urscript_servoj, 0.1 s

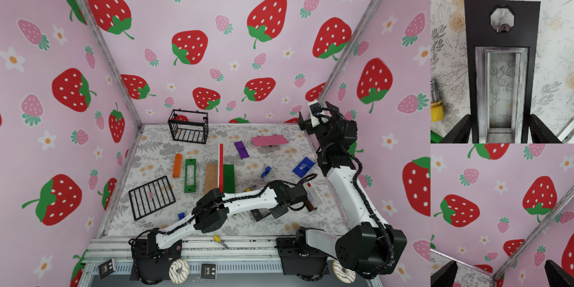R joints -7 69 60 14 -8 -34, 419 -334 423, 100 1 10, -5 -82 57, 92. L joints -76 142 131 -66 -12 -10, 161 -204 74, 24 -17 -96, -89 -44 -15, 60. Camera -117 65 878, 62 -1 -78, -1 -100 0
servoj([-0.1277, 1.2038, 1.0548, 0.2453, -0.1362, -0.5909]) # right
rq_move(0) # right
servoj([-1.3347, 2.4697, 2.2837, -1.1534, -0.2081, -0.1783]) # left
rq_move(89) # left

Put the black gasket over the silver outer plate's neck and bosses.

servoj([-1.3364, 2.4786, 2.2647, -1.1368, -0.2098, -0.1644]) # left
rq_move(203) # left
